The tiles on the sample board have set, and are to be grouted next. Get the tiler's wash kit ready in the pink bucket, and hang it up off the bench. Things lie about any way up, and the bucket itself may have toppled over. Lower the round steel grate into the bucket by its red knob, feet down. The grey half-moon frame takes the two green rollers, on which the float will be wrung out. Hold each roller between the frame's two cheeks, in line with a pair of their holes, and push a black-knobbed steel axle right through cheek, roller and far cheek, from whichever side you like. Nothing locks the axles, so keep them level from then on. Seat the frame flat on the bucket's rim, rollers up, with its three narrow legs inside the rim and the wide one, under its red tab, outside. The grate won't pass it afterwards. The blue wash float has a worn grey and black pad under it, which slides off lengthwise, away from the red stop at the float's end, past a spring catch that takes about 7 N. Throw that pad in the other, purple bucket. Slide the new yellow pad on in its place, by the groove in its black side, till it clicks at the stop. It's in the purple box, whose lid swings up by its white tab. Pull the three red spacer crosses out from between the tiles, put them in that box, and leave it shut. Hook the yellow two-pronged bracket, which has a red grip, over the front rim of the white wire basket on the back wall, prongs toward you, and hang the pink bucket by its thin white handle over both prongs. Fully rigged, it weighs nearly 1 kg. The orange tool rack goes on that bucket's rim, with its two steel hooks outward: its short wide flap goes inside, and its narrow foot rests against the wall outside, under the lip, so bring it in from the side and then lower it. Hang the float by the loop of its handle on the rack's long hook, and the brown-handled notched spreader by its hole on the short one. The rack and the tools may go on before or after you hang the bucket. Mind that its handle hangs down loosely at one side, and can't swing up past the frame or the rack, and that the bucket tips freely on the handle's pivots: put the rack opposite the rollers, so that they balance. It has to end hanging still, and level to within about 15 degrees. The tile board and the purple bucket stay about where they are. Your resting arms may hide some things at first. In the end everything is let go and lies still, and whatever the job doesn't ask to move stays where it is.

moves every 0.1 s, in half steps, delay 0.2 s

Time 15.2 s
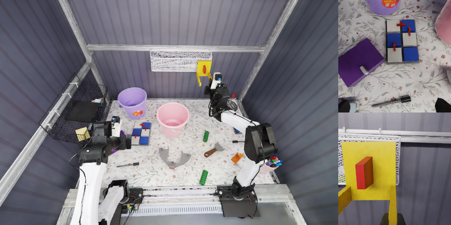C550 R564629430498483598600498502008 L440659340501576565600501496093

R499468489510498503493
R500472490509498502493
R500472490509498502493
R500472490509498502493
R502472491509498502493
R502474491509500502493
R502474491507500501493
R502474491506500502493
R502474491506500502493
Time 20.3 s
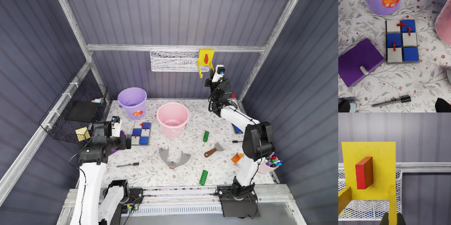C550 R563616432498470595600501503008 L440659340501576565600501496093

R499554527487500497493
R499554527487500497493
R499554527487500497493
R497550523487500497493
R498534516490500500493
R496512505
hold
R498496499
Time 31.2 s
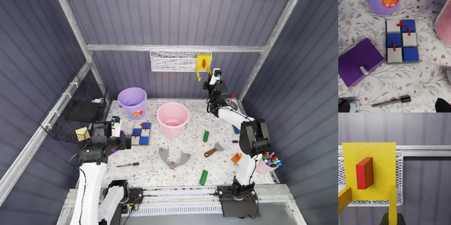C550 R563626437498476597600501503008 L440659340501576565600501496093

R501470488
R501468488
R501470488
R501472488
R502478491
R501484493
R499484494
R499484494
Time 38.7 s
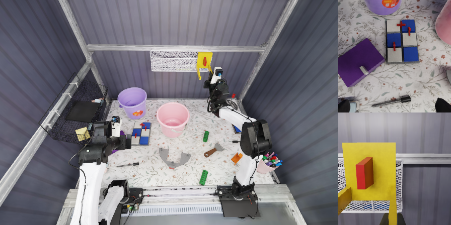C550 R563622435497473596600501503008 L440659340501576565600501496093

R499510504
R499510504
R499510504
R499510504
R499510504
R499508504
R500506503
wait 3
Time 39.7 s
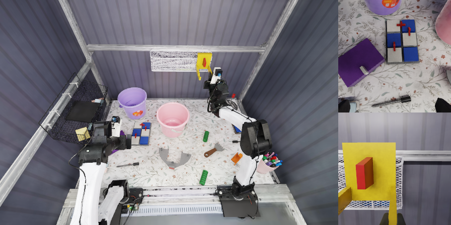C550 R563623435497475597600500503008 L440659340501576565600501496093

R500504503
R500506503
R500512503
R500520503
R502528504
R501534506
R501532506
R502530504
R502526501
R502522501
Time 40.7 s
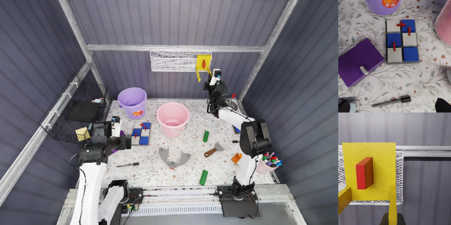C550 R563627436497476597600500503008 L440659340501576565600501496093

R502528501
R503532500
R503530500
R503532500
R503534500
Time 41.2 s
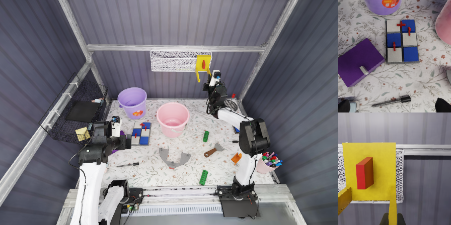C550 R563628436497474596600500503008 L440659340501576565600501496093

R503534500
R503534500
R503534500
R503534500
R503534500
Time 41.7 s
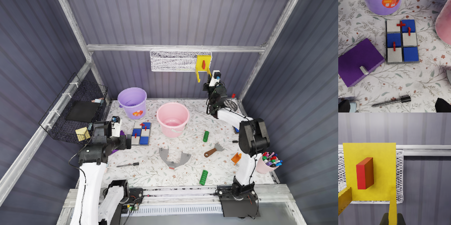C550 R563628436497473596600500503008 L440659340501576565600501496093

R503534500
R503534500
R503534500
R503534500
R503534500
R503534500
R503534500
R503534500
R503534500
R503534500
R503534500
R503534500
R503534500
R503534500
R503534500
R503534500
R503534500
R503534500
R503536500497500500493
R502540497500500500493
R502538497
R502538497
R502538497
R502538497
R501538498
R503540500494498498493
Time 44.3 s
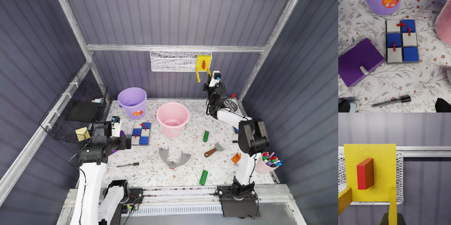C550 R563628436497471596600501503008 L440659340501576565600501496093

R503540500494498498493
R501540498494498498493
R501540498494500498493
R503540500493500499493
R503540500493500499493
R503540500493500499493
R503540500493500499493
R500500500500500500493
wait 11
R501494498
R500488497
R502474494504500501493
R503458490
R504450488506500502493
R504442485507500501493
R505436484509500502493
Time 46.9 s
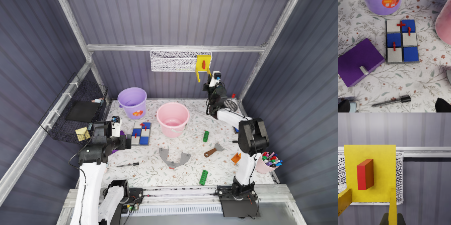C550 R563628436497471596600501503008 L440659340501576565600501496093

R506432482509500502493
R506436482509500502493
R506440482509500502493
R505452484509500502493
R504462488507500501493
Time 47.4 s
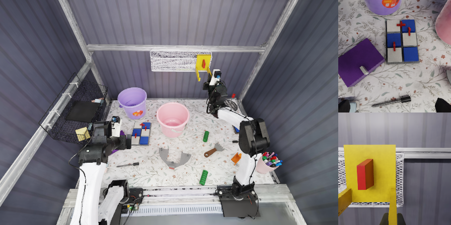C550 R563626436497472596600500503008 L440659340501576565600501496093

R505466491507500501493
R503472492
R503474492
R503474492
R503474492
R503474492
R503472492
R503474492
R503474492
R503474492
R503474492
R503474492
R503476492
R505478494
R504480495
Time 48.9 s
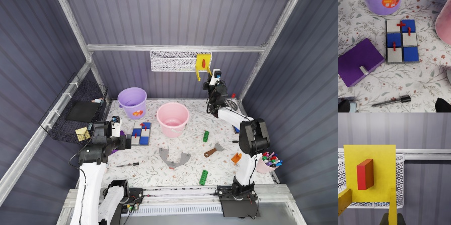C550 R563625436497472596600500504008 L440659340501576565600501496093

R504484495
R504484495
R504488495
R504488495
R504488495
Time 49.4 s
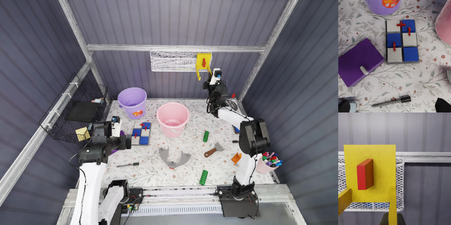C550 R563624436496471595600500504008 L440659340501576565600501496093

R504488495
R504488495
R504488495
R504490495
R502492497
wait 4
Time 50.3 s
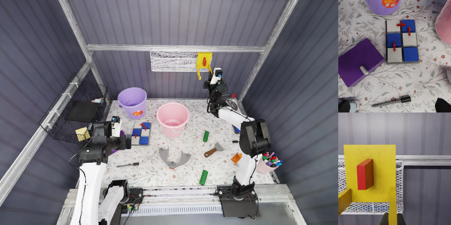C550 R563622435497469595600501504008 L440659340501576565600501496093

R500506503497500500493
R499508502
R498510503
R498512503
R498512503
R498512503
R498512503
R498512503
R498512503
R498512503
R498512503
R498512503
R498512503
R498512503
R500512503
R500512503
R500510503
R498510503
R498512503
R499512504
R500512503
R500510503
R498512503
R498512503
R498510503
R500512503
R500512503
R500510503
R496516505496500499493
R495522506494500498493
R495522506494500498493
R498522506494500498493
R498522506494500498493
R498520506494500498493
R501516506
R502510504498500499493
R502512504
R500510503
R500512503
R498512503
R498512503
R498512503
R500512503
R500512503
R499512504
R498512503
R499512504
R499512504
R500512503
R498512503
R499512504
R499512504
R499512504
R498512503
R498512503
R499512504
R500512503
R500512503
R499512504
R500512503
R498512503
R498512503
R499512504
R500512503
R500514503
R499518504
R499524504
R501532506
R499542507
R500550510494502498493
R500546510493502499493
R498544509494500498493
R499540507
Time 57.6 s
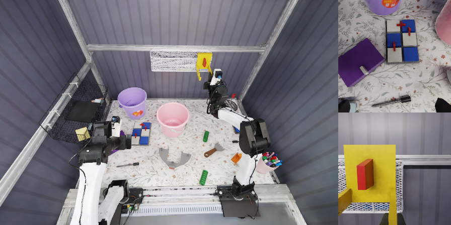C550 R563624435497468595600501504008 L440659340501576565600501496093

R499538507
R499542507
R501544508494502498493
R501544508493502499493
R500544510491500498493
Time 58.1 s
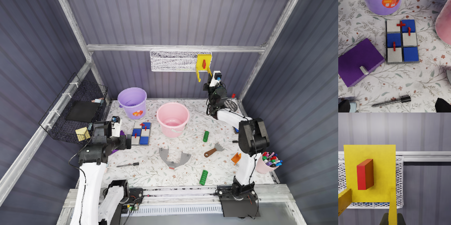C550 R563626435497467594600501504008 L440659340501576565600501496093

R498546509491500498493
R497546510490500497493
R499544512490500497493
R499544512490500497493
R499544512490500497493
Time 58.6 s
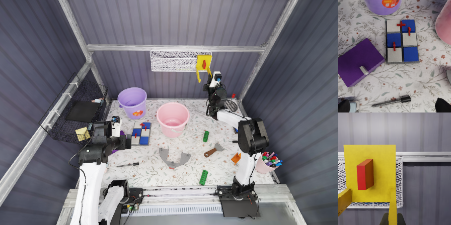C550 R563626435497466594600501504008 L440659340501576565600501496093

R499544512490500497493
R499544512490500497493
R499544512490500497493
R499542512487500497493
R499542512487500497493
R500542513487500497493
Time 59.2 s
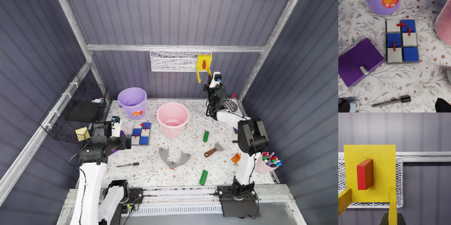C550 R563627435497465594600501504008 L440659340501576565600501496093

R499540512487500497493
R500540513487502497493
R500540513487502497493
R499540512487500497493
R499540512487500497493
R497542513487500497493
R499540512487500497493
R500500500500500500493
hold
hold
hold
hold
hold
R500500500
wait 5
R500494500
R500486497
R501472496502500501493
R503458492
R502454494
R502448494498500499493
R502448494
R503448492497500500493
R505450491
R504448488
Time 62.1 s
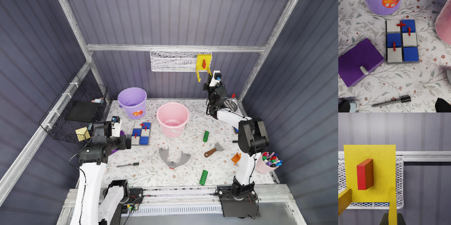C550 R563626436497469595600501504008 L440659340501576565600501496093

R504450488504500501493
R503454490
R503456490506500502493
R503460490
R502462491506500502493
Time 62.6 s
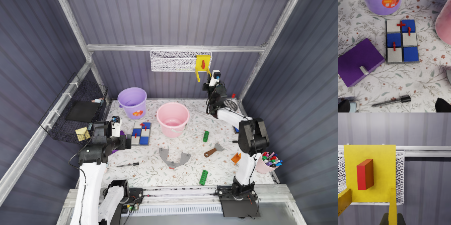C550 R562628437496472596600500504008 L440659340501576565600501496093

R502460491506500502493
R502460491506500502493
R503460490506500502493
R503458490506500502493
R503458490506500502493
R503458490508500503493
R503454490509500502493
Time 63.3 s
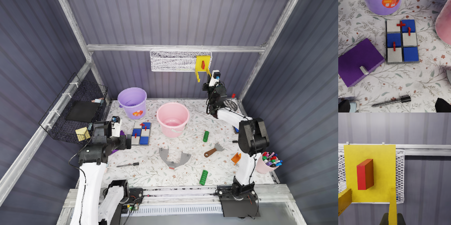C550 R562628437496473596600499504008 L440659340501576565600501496093

R503454490509500502493
R503454490509500502493
R503454490509500502493
R503456490508500503493
R503458490508500503493
R503466490506500502493
R503472490
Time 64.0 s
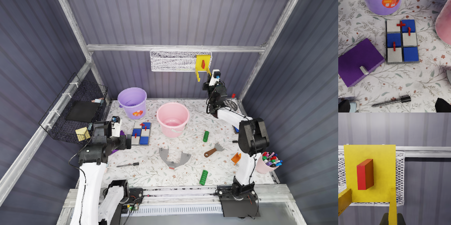C550 R562627437496472596600500504008 L440659340501576565600501496093

R502474491
R503474490
R503474490
R502474491
R503474490
R503474490
R502474491
R502474491
R502474491
R503474490
R503474490
R502476491
R501480493
R502484494
R502484494
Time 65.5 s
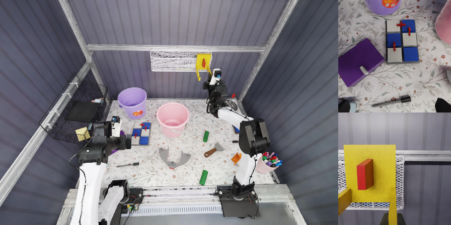C550 R563625436496471596600500504008 L440659340501576565600501496093

R502484494
R502484494
R502484494
R502484494
R501484496
R501488496
R501494498
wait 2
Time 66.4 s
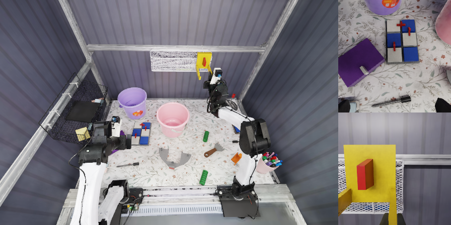C550 R563623436497470595600500504008 L440659340501576565600501496093

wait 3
R490504500
R483502499
R470502499
R457502499
R439506500
R432514503
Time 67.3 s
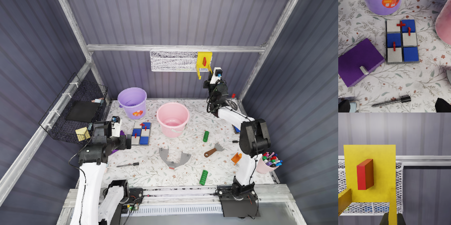C550 R562621435498469595600501503008 L440659340501576565600501496093

R430526509
R432540515492502497493
R436554521489502494493
R442560523487502495493
R456556521488502493493
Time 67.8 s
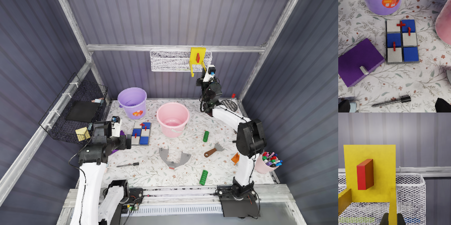C550 R549615432496465593600503505008 L440659340501576565600501496093

R461552520489502494493
R464548520491502495493
R464548520491502495493
R465552518489500494493
R465554518491500493493
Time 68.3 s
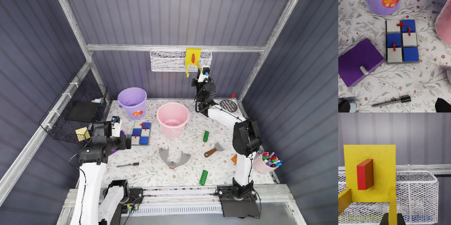C550 R543616432498466594600504504008 L440659340501576565600501496093

R467554520491500493493
R464552520491500493493
R468552518489500494493
R471550518491500495493
R472550519492500494493
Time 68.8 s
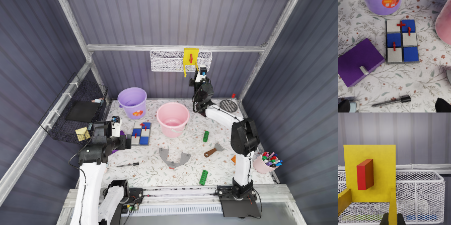C550 R541616432498466594600503503008 L440659340501576565600501496093

R475552519492500494493
R477552520491500493493
R478550518492500494493
R479548517492498494493
R478550518492498494493
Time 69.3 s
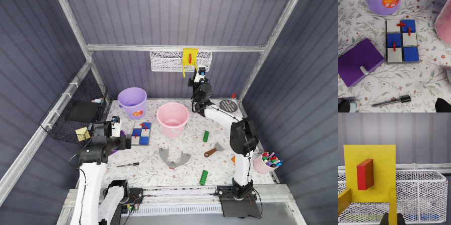C550 R540616432499466594600503503008 L440659340501576565600501496093

R478550518492498494493
R478550518492498494493
R478550518492498494493
R478550518492498494493
R480544515492498494493
R487526507495498496493
R494506501
R500496497
